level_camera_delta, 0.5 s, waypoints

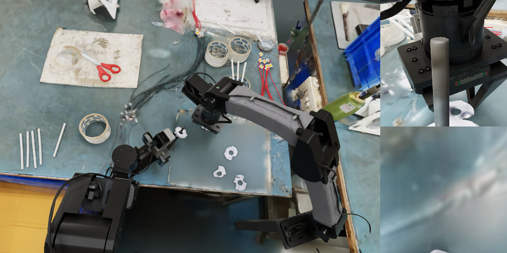R 153 730 324, 8 99 13, 88 -1 -47, 43. L 44 653 247, 79 6 62, 61 11 -79, 7. Camera 744, 12 91 39, 99 -13 0

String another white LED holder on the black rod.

R451342426517520532495 L500500500500500500493
